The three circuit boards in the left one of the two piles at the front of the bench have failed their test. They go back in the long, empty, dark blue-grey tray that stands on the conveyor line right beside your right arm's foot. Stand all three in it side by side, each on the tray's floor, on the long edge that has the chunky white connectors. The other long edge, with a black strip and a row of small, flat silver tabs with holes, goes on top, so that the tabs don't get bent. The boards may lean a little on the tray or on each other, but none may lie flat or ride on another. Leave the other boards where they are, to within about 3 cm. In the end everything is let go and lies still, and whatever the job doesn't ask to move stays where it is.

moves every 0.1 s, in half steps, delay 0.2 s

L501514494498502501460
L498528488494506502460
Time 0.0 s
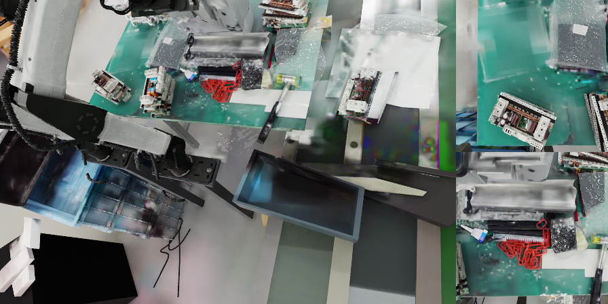C559 R440588384515587548596498473094 L344587412512587548596502472094

L499548480493510504478
L499552474497514505500
L500554472497518505500
L499550474499520506500
L500552479498522507500
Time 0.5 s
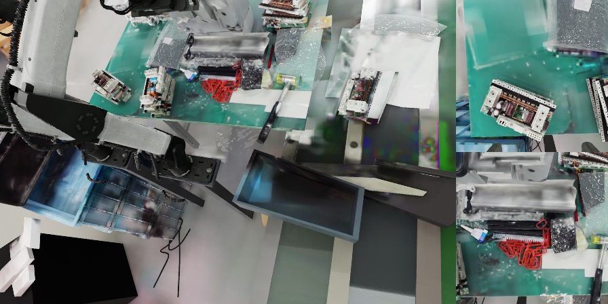C559 R440588384515587548596498473094 L344598408511592538595501469053

L502556480497524505500
L500558482494524505500
L500558482494526505500
L500560482494526505500
L503556482494528505500
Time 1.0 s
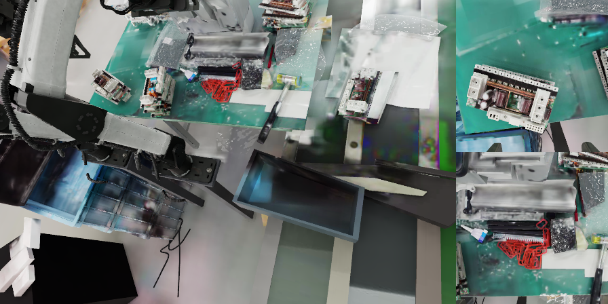C559 R440588384515587548596498473094 L343613402511595528591502458053

L504534489497522503500
L502528493497520503500
L503528495495520504500
L502536490493520504500
L502534490491518505500
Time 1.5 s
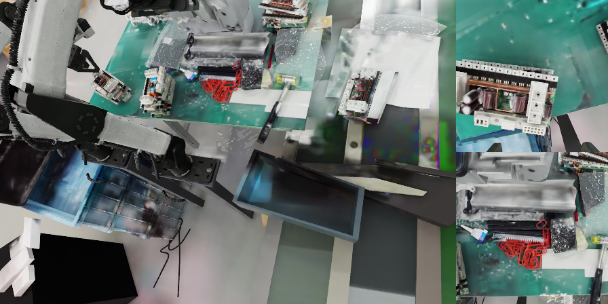C559 R440588384515587548596498473094 L343623399510597520585502447053

L501528494491516505500
L499524496493514504500
L501522494493514504500
L502522493491514505500
L502522493491514505500
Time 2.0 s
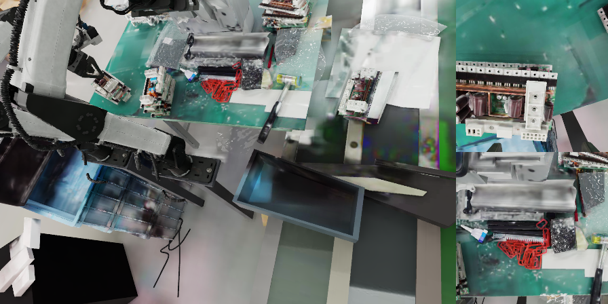C559 R440588384515587548596498473094 L343629398510598515581501441053

L502522493491514505500
L501516492493510504500
L501510492494508502500
L502504493496508501500
L502504493496506501500
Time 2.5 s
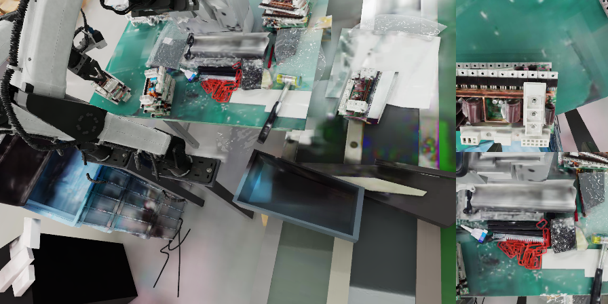C559 R440588384515587548596498473094 L343632398508599511578500438053

L502504493496506501500
L502504493496506501500
L502504493496506501500
L501502492
L502502493
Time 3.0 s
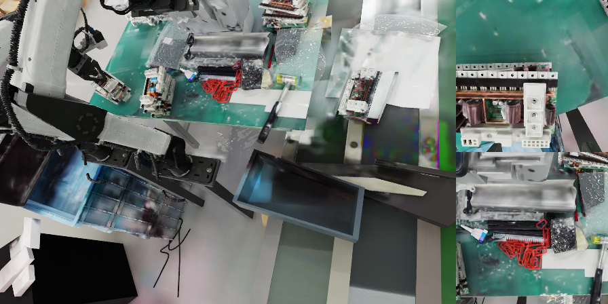C559 R440588384515587548596498473094 L343632398508599511577500436053

L501502494
L501500494
L499500496
L499500496
L499500496
L499500496
L499500496
L499500496
L499500496
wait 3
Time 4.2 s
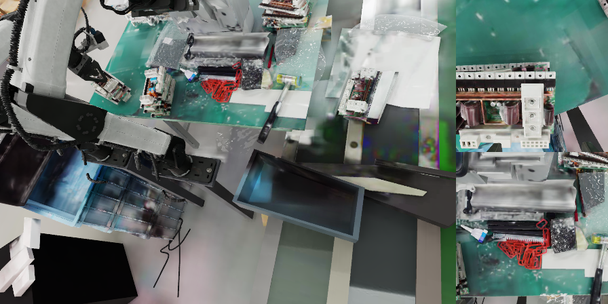C559 R440588384515587548596498473094 L343633398508599510576500435053

hold
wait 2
L501516504
L502530506
L502528509
L503528519506500501500
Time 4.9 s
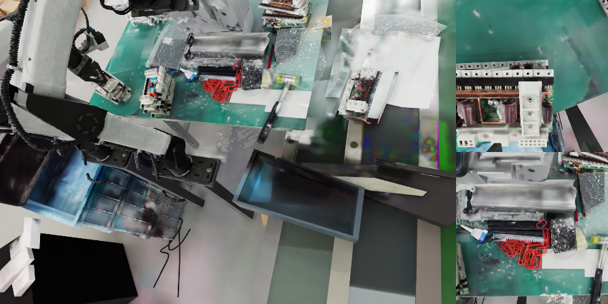C559 R440588384515587548596498473094 L343634396508599508576499435053

L503524529510500499500
L505526527510500499500
L503518526510500499500
L503514526512500498500
L505514525512500498500
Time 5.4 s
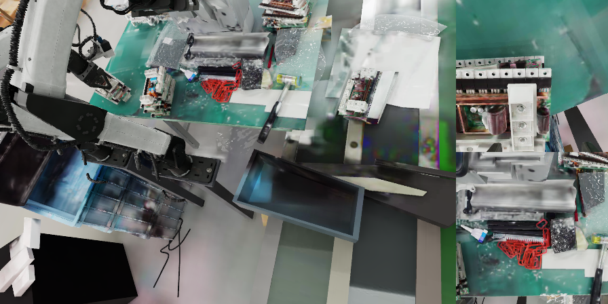C559 R440588384515587548596498473094 L343639395508600504576497435053

L505516525510500499500
L505514525510500499500
L505512525510500499500
L505514522510500499500
L505510522510500499500
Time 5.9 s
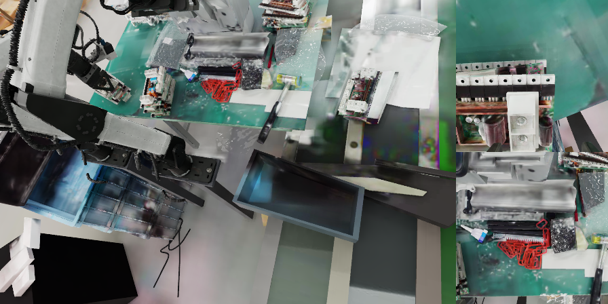C559 R440588384515587548596498473094 L343642395508600505576497435053

L505506522509500498500
L505502522509498498500
L505500522509498498500
L504500520509498498500
L504500520509498498500
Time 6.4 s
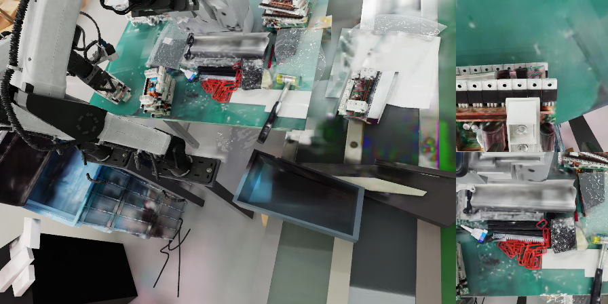C559 R440588384515587548596498473094 L343644396508600505576498435053

L504500517507500499500
L503500510
L504500505
hold
hold
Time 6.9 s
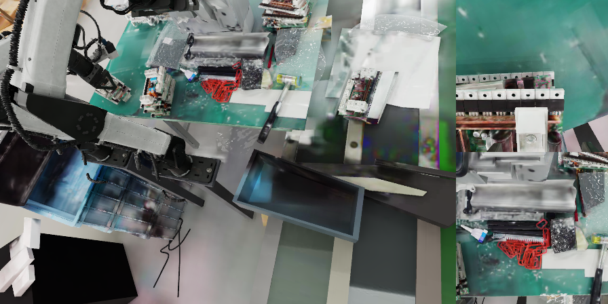C559 R440588384515587548596498473094 L343644398508599509575500434053

hold
hold
L499500498500498500460
L499500498500498500460
L500500500500500500468
L502500496499500498485
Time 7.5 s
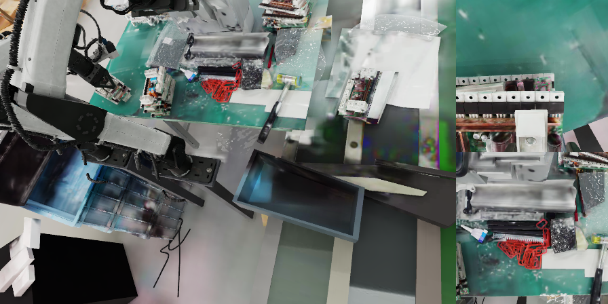C559 R440588384515587548596498473094 L343644398508599510576501435024

L502500496499500498486
L502500496499500498486
R493506504503500503460 L503482495
R482510507505500509460 L506464492
R467520514511500517468 L512450490499514496490
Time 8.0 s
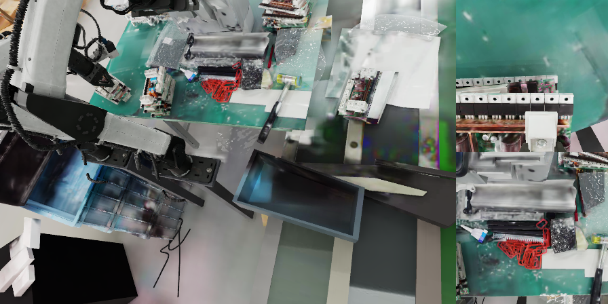C559 R440588384515587547596498473084 L343644399507599510576501435015

R453520521519500523487 L515440490504526492490
R439518527524500529493 L519434495509540489490
R436512533530500532500 L522434492514552488490
R437510534532502536500 L525434489514556488490
R437510534534502537500 L528434490515560487490
